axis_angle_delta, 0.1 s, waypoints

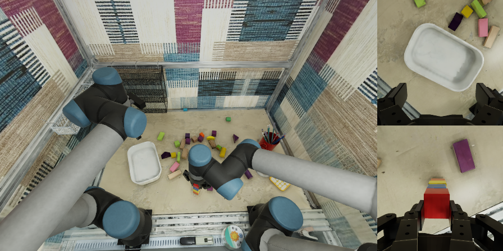R 143 15 125, 0 0 -100, -47 -88 0, 28. L 322 298 307, -1 -1 -100, -68 -74 1, 85. Camera -114 59 877, 63 -2 -77, -3 -100 0

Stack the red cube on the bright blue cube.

right position: 0.0 0.0 0.1; rotation: 0.10 -0.04 0.99 0.4; gripper: 4.4
